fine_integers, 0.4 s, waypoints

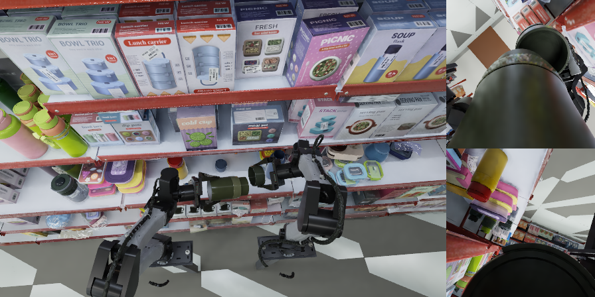R 250 -144 315, 14 82 -56, -92 -11 -38, 81. L 191 19 346, 15 -96 -23, 78 -3 63, 85. Camera -119 -1 1181, 50 -1 -87, -5 -100 -2
24967,-14445,31516,-17923,13024,5223,8070,19119,1917,34596,15955,8962,-5127,8534

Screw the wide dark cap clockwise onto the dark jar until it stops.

24924,-14140,32236,-17878,12744,5194,6122,21008,1807,35813,15618,8690,-3938,6536
